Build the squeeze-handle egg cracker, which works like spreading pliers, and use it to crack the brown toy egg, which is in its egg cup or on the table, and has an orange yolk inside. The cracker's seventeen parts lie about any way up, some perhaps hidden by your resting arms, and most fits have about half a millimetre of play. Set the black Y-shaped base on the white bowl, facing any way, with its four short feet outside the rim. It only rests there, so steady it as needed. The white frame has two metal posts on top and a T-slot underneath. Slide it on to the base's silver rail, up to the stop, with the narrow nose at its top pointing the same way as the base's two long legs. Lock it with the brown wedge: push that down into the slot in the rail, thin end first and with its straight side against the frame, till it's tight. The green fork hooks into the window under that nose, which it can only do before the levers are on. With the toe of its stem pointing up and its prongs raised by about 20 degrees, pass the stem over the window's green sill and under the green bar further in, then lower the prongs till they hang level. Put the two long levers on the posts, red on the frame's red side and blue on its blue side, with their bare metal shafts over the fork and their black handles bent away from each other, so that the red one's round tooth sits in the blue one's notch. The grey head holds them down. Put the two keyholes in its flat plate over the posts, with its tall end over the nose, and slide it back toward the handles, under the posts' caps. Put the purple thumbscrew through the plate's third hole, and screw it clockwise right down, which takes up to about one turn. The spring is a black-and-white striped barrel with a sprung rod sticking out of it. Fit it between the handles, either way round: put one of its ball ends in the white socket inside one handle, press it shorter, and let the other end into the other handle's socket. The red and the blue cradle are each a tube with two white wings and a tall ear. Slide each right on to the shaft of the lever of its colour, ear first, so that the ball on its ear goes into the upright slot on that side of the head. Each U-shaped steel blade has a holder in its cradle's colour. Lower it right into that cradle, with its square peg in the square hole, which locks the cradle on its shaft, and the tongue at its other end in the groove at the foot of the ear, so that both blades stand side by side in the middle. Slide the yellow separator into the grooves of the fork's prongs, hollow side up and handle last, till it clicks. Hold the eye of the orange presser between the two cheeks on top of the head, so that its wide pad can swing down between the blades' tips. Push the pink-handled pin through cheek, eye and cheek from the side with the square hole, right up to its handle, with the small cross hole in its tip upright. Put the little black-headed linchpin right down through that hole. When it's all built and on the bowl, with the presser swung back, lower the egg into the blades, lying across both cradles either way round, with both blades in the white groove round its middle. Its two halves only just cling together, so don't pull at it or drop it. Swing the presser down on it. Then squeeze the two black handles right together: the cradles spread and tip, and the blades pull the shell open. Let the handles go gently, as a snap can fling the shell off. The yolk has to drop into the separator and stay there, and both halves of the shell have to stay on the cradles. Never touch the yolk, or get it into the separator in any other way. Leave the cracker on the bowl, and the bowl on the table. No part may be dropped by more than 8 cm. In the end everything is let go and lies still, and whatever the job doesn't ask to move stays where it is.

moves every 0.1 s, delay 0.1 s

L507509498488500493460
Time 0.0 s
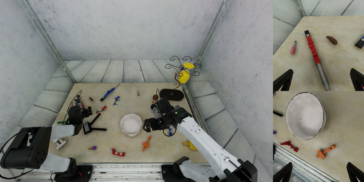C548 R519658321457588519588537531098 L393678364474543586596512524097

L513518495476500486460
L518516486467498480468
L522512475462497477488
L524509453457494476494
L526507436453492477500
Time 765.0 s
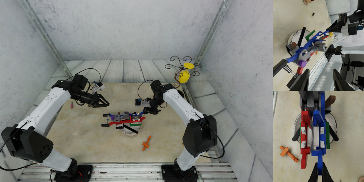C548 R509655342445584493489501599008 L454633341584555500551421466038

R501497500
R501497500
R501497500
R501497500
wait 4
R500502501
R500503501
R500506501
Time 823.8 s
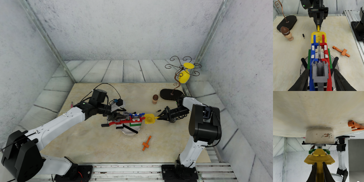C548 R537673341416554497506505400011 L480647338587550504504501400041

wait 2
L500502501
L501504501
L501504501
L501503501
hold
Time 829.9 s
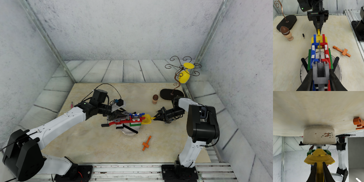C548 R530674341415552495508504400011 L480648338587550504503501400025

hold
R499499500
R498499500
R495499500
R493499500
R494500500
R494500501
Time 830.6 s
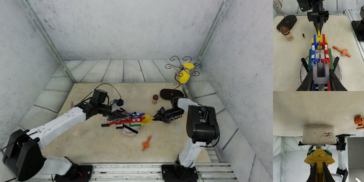C548 R528674340415552495508504400011 L480648338587550504503501400025

R493500501
R495499501
R497499501
hold
hold
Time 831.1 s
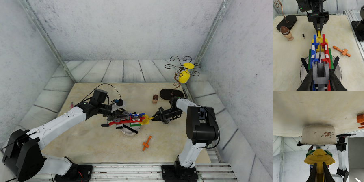C548 R526674340415552495508504400011 L480648338587550504503501400025

hold
hold
R500499501501501500509
hold
hold
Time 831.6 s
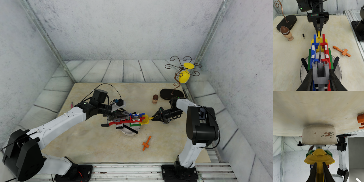C548 R526674340415552495508504400011 L480648338587550504503501400025

hold
hold
hold
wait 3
R496500499
R491500498
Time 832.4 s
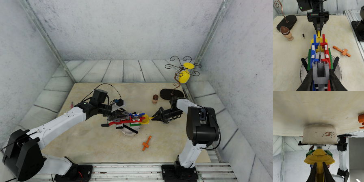C548 R526674341415552496507504400011 L480648338587550504503501400025

R492500498
R491499500
R492499501
R492499501
R491499500
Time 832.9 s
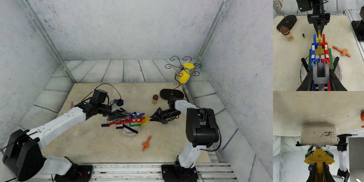C548 R523674339415552495508504400011 L480648338587550504503501400025

R492499501500501500500
R491499500
R493499501
R496499501
R498499502
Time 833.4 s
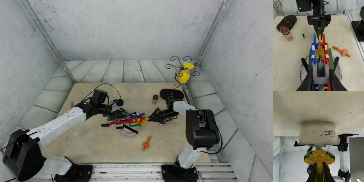C548 R520674339415552496507504400011 L480648338587550504503501400025

R499500501
hold
R497500501
R494499501
R491499500
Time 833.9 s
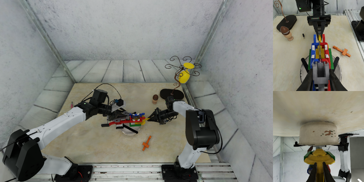C548 R519674339415552496507503400011 L480648338587550504503501400025

R492499501
R492499501
R492499501
R491499501
R492499501
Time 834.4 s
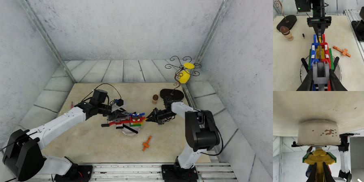C548 R516674339415552496507503400011 L480648338587550504503501400025

R491499501501501501500
R491500501
R490499501
R491499502
R494499502
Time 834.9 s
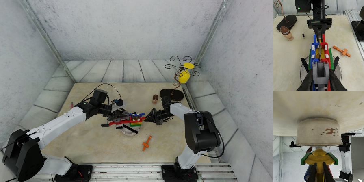C548 R513674339415552496506503400011 L480648338587550504503501400025

R496499502
R496499501
R496499501
R496499501
R496499501
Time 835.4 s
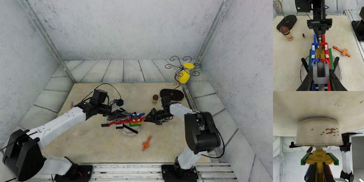C548 R513674338415552497505502400011 L480648338587550504503501400025

R496499501
R496499501
R497499501
R497499501
R496499501
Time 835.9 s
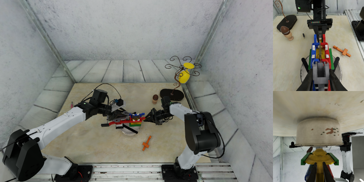C548 R513674339415552497505502400011 L480648339587550504504501400025

R495499501
R495499501
R496499501
R496499501
R496499501
R496499501
R496499501
R496499501
R496499501
R495499501
R493499500
R493499501
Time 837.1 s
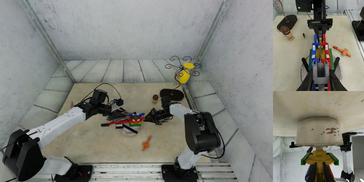C548 R513674339414552497505502400011 L480648339587550504504501400025

R494499501
R494499501
R494499500
R494499500
R494499500
R494499500
R494499500
R497499501
R500499501
R503499501
R505499501
R504499502
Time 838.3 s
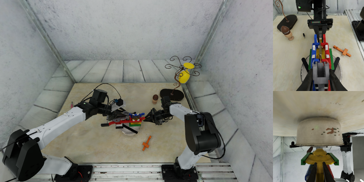C548 R512674339415552497505503400011 L480648339587550504504501400025

R504499503
R504499503
R504500503
R504500503
R504500503
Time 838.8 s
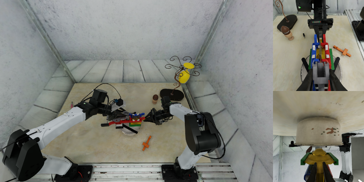C548 R513674338415552497506504400011 L480648339587550504504501400025

R504500503
R503500502
R503500502
R502500502
R502501502
R502501502
R502501502
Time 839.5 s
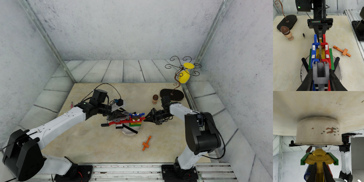C548 R513673338415552497506504400011 L480648339587550504504501400025

R502501502
R502501502
R502501502
R501501501
hold
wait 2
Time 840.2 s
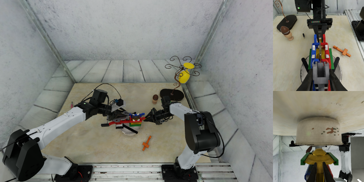C548 R513674339414552496507504400011 L480648339587550504504501400025

R498500501
R495500500
R492500500
R494500501
R495500500
R495500500
R495500500
R495500500
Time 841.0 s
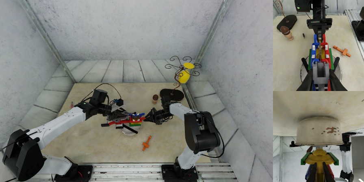C548 R513674339414552496506502400011 L480648339587550504504501400025

R495500500
R495500500
R495500499
R500500500500500500500
hold
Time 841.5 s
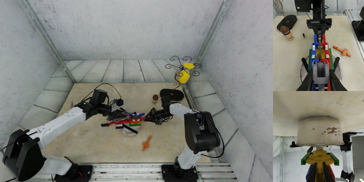C548 R513674339414552497505502400011 L480648339587550504504501400025

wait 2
R502500499
R505500499502500501500
R505500499
R504500499
R504500498
R504500498
